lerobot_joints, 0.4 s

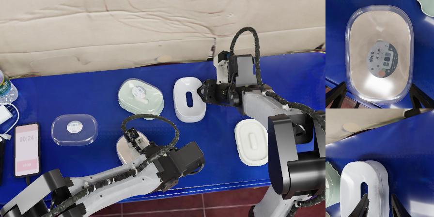R joints 2 102 53 -9 -22 16, 401 -175 39, 47 39 -79, -2 -89 -45, 35. L joints -64 101 62 -52 -24 -91, 192 14 50, 35 19 -91, 46 -89 -1, 92. Camera -27 -8 932, 40 -4 -92, -10 -100 0
{"right_j1.pos": 1.6, "right_j2.pos": 102.5, "right_j3.pos": 53.1, "right_j4.pos": -8.9, "right_j5.pos": -22.2, "right_j6.pos": 15.8, "right_grip.pos": 37, "left_j1.pos": -64.0, "left_j2.pos": 101.1, "left_j3.pos": 62.4, "left_j4.pos": -52.3, "left_j5.pos": -23.7, "left_j6.pos": -91.0, "left_grip.pos": 99}

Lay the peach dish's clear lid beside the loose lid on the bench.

{"right_j1.pos": 1.4, "right_j2.pos": 102.5, "right_j3.pos": 52.8, "right_j4.pos": -9.0, "right_j5.pos": -22.3, "right_j6.pos": 15.7, "right_grip.pos": 37, "left_j1.pos": -63.7, "left_j2.pos": 102.8, "left_j3.pos": 62.6, "left_j4.pos": -50.6, "left_j5.pos": -23.6, "left_j6.pos": -90.7, "left_grip.pos": 75}
